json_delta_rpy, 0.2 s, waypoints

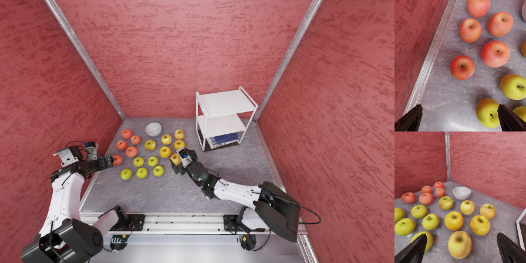R 277 30 204, 76 63 -14, 64 -76 8, 91. L 256 449 163, 59 20 -78, 29 -96 -3, 90. Camera -52 -62 799, 64 -1 -77, 0 -100 1

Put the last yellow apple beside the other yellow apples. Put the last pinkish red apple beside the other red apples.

{"right": {"position": {"x": -0.4, "y": -8.4, "z": -32.2}, "rotation": {"roll": -6.4, "pitch": 5.1, "yaw": -2.2}}, "left": {"position": {"x": -9.7, "y": -10.1, "z": -9.3}, "rotation": {"roll": -2.7, "pitch": 2.9, "yaw": -1.4}, "grip": 1.00}}
